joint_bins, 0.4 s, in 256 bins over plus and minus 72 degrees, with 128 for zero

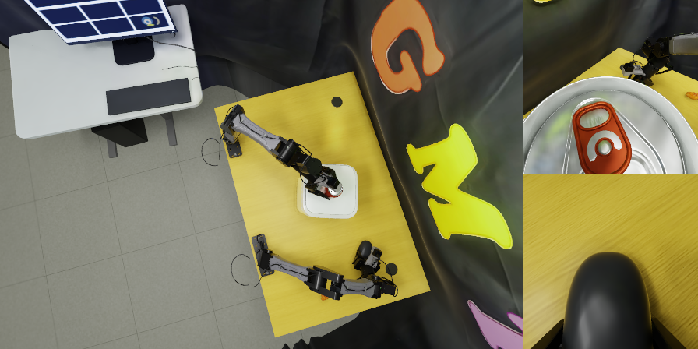R joints -27 140 114 -57 -39 -79, 489 -438 -9, 36 53 -77, 81 -59 -2, 64. L joints -50 98 103 -28 1 0, 333 -94 329, 58 -71 -40, -78 -63 0, 65. Camera 59 -96 1330, 3 13 -99, 96 -27 0

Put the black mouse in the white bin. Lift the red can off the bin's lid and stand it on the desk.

128 128 128 128 128 128 158 128 128 129 127 128 128 163
